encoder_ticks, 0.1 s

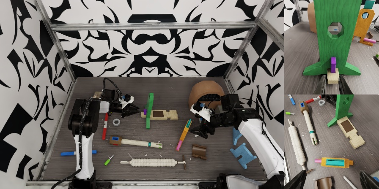R joints 1 69 58 -56 -39 -52, 253 -189 197, 28 64 -71, 89 -44 -4, 89. L joints -6 127 73 0 75 53, 411 91 76, 1 -98 -22, -100 -2 3, 20. Camera -126 59 882, 63 0 -78, 0 -100 0
2061,2829,2708,1410,1599,1458,89,1982,3490,2879,2046,2906,2648,20

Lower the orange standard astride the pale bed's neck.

2043,2797,2645,1467,1608,1467,90,1982,3490,2879,2046,2906,2648,21
